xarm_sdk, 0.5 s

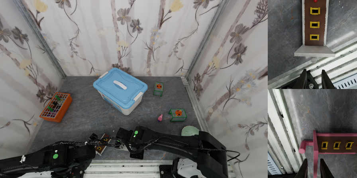R 94 -83 75, 1 0 -100, 99 -13 0, 23. L 67 175 83, 22 -14 -97, -49 -87 1, 28. Camera -57 -60 803, 63 -1 -77, 0 -100 1
right.set_servo_cartesian([94.4, -82.7, 75.1, 179.7, -0.3, 82.7])
right.set_gripper_position(206)
left.set_servo_cartesian([66.9, 174.9, 82.8, 179.5, -15.1, -29.5])
left.set_gripper_position(252)

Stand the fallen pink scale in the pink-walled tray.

right.set_servo_cartesian([140.8, -106.2, 116.3, 179.5, -1.0, 77.6])
right.set_gripper_position(251)
left.set_servo_cartesian([66.8, 175.0, 82.5, 179.6, -15.1, -29.5])
left.set_gripper_position(256)
